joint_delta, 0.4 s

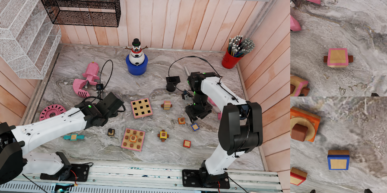R joints 10 101 72 -76 5 -19, 250 -275 74, -24 -13 -96, 50 -87 -1, 49. L joints -45 78 49 -37 -33 -50, 276 157 110, 63 14 -77, 21 -98 -1, 65. Camera -91 -30 853, 50 1 -86, 4 -100 2

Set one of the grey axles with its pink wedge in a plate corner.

R500499500500500500501 L544542472594521547501
